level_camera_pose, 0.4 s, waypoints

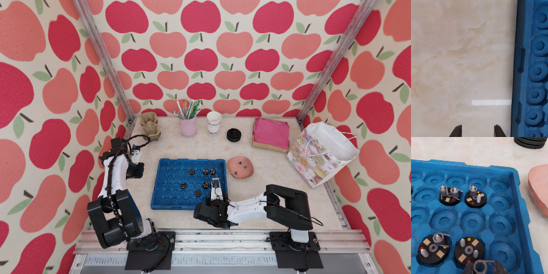R 56 832 345, 0 45 89, 100 -7 4, 16. L -316 761 387, 0 97 24, 100 0 -2, 26. Camera 875, 0 78 63, 100 0 0
R514708336500545589600493504016 L421690347500597524600500498026

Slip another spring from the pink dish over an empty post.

R513707337501538592600498500009
